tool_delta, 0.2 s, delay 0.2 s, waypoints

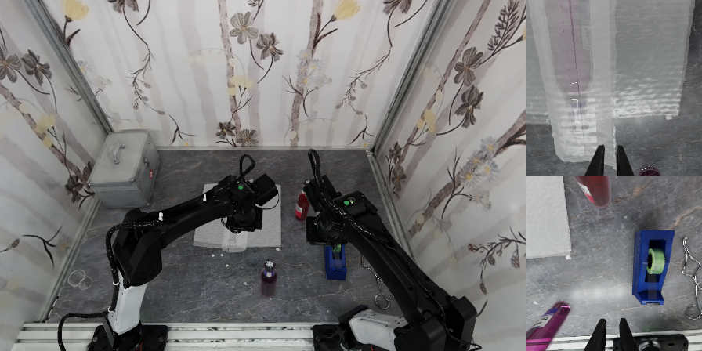R 166 696 347, 1 97 24, 100 0 -5, 14. L -46 770 423, 1 98 20, 100 0 -6, 12. Camera 883, 1 77 63, 100 -1 0

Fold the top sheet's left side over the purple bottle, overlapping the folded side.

R499500500501500499499 L527478500501499498499
